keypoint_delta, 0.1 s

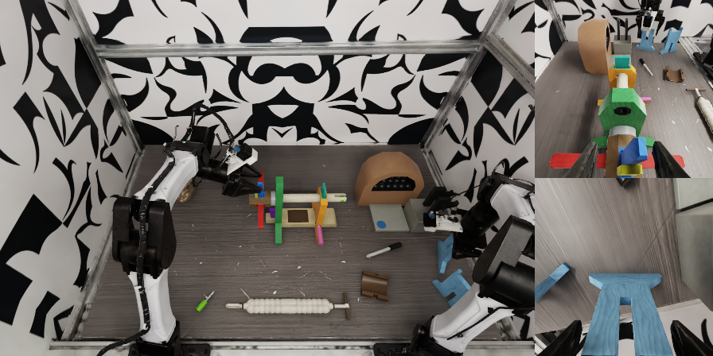R 528 785 401, 0 100 0, 31 0 95, 79. L -31 664 526, 91 41 0, 0 -1 -100, 49. Camera 882, 0 78 63, 100 0 0

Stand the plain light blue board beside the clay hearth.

R499499499500500498502499507 L501500501499504497498503506
